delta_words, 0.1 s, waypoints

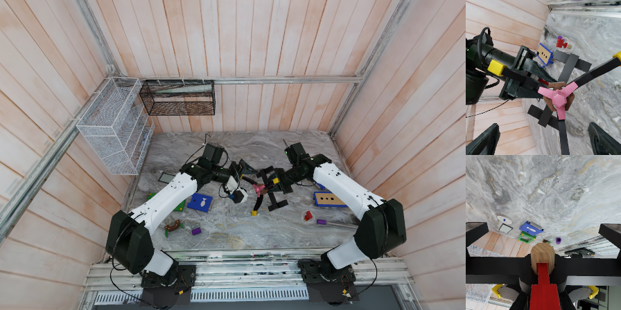R 135 705 396, -69 72 -1, 30 27 -91, 24. L 59 634 385, 89 46 4, -42 83 -35, 92. Camera 880, 0 78 63, 100 0 0

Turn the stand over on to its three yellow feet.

R left 3 up 11 away 1 tipaway 2 ccw 1 tipleft 2 close 15 L left 12 down 20 near 5 tipnear 5 ccw 2 tipleft 5 open 1
